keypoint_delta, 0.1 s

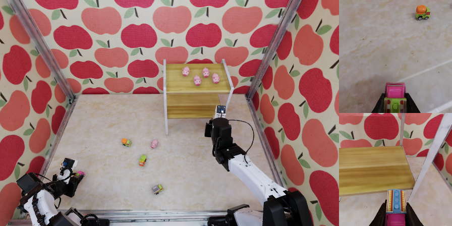R 209 679 503, 11 38 92, 99 -1 -11, 27. L -405 814 298, 24 67 70, 94 2 -34, 28. Camera 890, 0 78 63, 100 0 0

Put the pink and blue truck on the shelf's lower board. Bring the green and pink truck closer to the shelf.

R502494503508494502499495502 L520497502546486471568489490
